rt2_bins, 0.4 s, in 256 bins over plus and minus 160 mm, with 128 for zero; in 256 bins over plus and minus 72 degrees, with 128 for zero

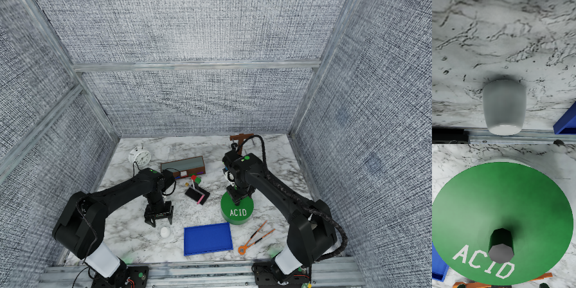R 252 -164 136, 0 0 -100, 48 -88 0, 50. L 179 164 64, -39 -6 -92, 13 -99 0, 65. Camera -61 -66 846, 66 -1 -76, -3 -100 -1

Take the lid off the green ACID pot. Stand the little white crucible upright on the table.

0 130 130 101 129 126 128 118 123 124 103 127 126 130 79
